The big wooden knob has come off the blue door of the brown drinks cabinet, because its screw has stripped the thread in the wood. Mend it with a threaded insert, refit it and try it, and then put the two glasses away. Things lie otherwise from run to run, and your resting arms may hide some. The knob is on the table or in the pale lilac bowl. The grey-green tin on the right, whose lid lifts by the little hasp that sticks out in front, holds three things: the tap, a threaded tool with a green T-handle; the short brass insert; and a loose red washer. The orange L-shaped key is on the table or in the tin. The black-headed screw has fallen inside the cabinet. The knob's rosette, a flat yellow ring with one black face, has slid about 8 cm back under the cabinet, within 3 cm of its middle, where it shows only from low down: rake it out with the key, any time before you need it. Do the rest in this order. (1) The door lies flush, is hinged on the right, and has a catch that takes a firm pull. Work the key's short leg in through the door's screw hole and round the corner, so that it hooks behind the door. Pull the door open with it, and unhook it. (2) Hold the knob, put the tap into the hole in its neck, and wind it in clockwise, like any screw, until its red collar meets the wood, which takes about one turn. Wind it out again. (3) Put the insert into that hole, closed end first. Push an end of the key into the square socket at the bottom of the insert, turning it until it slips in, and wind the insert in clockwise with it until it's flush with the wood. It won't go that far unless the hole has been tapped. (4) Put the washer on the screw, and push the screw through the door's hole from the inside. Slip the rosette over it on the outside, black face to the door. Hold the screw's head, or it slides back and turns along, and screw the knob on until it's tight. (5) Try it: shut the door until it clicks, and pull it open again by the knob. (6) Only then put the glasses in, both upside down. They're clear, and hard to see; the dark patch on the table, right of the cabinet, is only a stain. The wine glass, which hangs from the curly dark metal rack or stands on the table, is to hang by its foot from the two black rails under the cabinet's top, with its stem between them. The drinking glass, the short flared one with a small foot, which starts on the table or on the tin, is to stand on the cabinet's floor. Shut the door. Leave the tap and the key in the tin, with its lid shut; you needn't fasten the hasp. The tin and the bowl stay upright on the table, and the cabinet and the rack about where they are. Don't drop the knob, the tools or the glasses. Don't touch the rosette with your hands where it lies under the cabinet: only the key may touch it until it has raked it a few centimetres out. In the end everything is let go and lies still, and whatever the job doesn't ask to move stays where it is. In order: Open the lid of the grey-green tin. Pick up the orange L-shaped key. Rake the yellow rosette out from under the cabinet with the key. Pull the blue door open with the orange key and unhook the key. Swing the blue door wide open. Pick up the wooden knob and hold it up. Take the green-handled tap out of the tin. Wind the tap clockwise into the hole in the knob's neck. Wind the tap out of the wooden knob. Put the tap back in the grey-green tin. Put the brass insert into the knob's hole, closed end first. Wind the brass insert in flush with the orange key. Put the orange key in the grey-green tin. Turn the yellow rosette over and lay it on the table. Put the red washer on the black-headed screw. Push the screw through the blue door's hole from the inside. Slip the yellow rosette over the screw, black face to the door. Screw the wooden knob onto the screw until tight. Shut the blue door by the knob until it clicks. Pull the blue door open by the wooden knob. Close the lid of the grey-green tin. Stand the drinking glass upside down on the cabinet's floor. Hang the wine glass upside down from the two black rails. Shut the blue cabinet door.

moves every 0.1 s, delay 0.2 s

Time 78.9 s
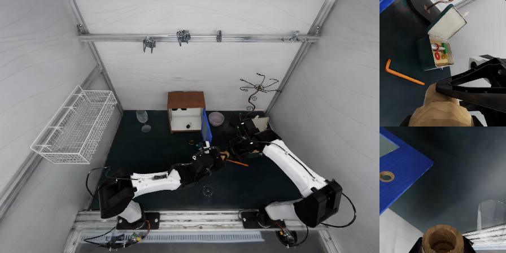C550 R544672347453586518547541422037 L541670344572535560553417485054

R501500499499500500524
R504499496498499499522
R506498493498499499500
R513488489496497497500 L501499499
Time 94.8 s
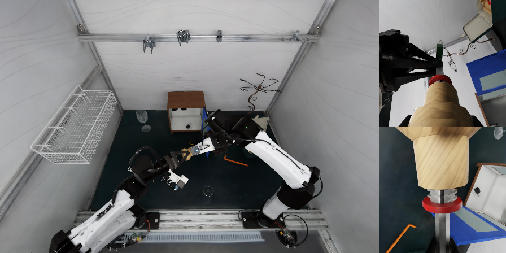C550 R518647347466587536461452579012 L498647337587498549481590538054

R495509490492498501490 L502504498
R494508490493498502490 L502503499
R494505491495498502490
R494504492496498502490
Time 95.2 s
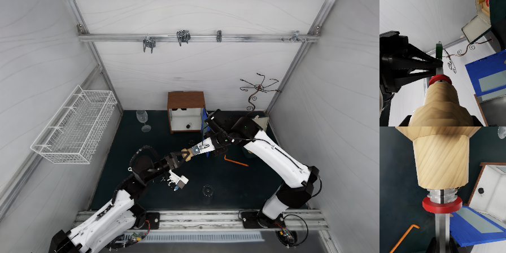C550 R518648347467588534462455581012 L498648336587499549480590538054

R493504493496497502490
R493503494497497502490
R493503494497497502490
R493502495498497502490
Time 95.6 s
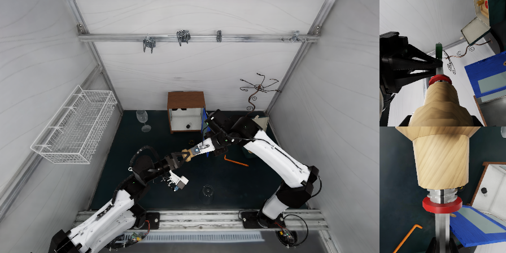C550 R518648346467589533463456582012 L499649336588499548480590537054

R493502495498497502490
R493502495498497502490
R493502495498497502490
R493502495498497502490
R493502495498497502490
R493502495498497502490
R490503495497493503490
R488503494497490504490
R489503495497490504490 L500500501487500493490
R490501496498490505490 L500499501473500486490
R490500496499491505490 L500496501457500476490
R490499496499492504490 L500494502446499470490
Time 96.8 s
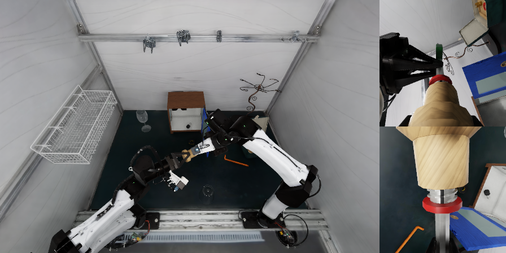C550 R518649346467589530462458583012 L499649336588501548481592533054

R490497496500493504490 L500492502437499465490
R493496498502495503490 L500492502432499463490
R495495498502495503490 L499496502428499462490
R494495498502496503490 L499501502426498461490
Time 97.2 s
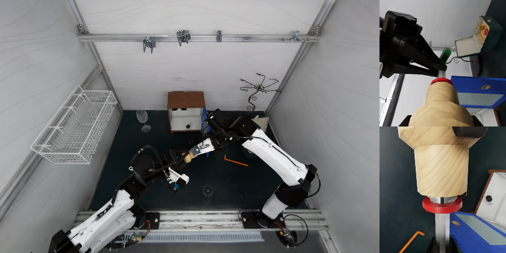C550 R517651346464590526460460582012 L499650335588502547505599486054

R494495498502496503490 L499499502427499461490
R494495498502497503490 L500496502428499460490
R494495498502496503490 L500496501428499460490
R494495498501497503490 L501496500428499460490
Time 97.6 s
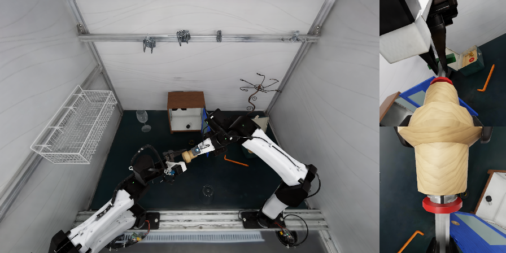C550 R517651346464590526459460582012 L499650335588503547535562430054

R495495497501498503490 L501495500428500461490
R496495498501498503490 L501494500429500460490
R496495498501498502490 L501494499429500460490
R498496499 L501494499429500461490
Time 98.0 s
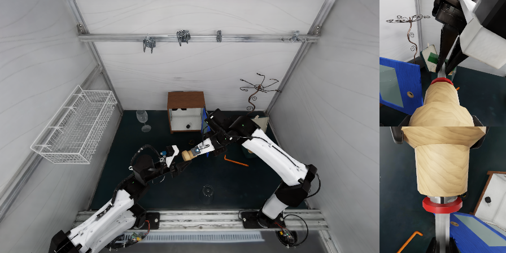C550 R516651346463589526458459581012 L499650335589504546546490412054

R498496499 L500494501429500460490
R498496498 L500495502429499460490
R498496498 L500494502430499460490
R497496498 L500495502431499460490
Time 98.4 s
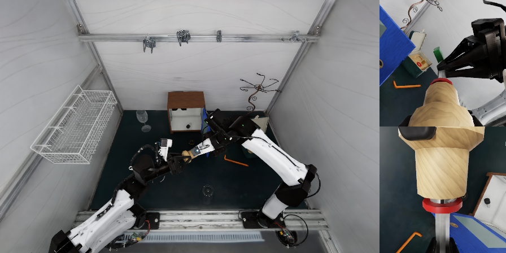C550 R516651346463589526457459581012 L499650335589504545532424443054

R497496498 L499495502435499463490
R497497498 L499494502440499465490
R496497498 L499495502455499473490
R496497498 L500495502468499480490
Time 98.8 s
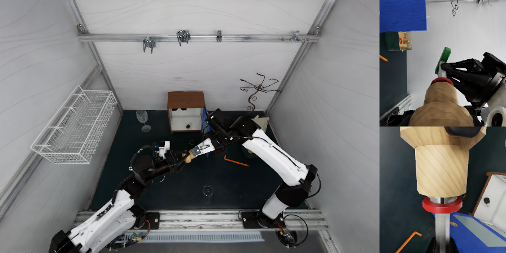C550 R517650346463589526457459581012 L499650335589502545501400503054

R496497498 L500495502481499487490
R496497498 L500495502489499491490
R496497498 L500495502494499494490
R496497498 L500495502497499495490
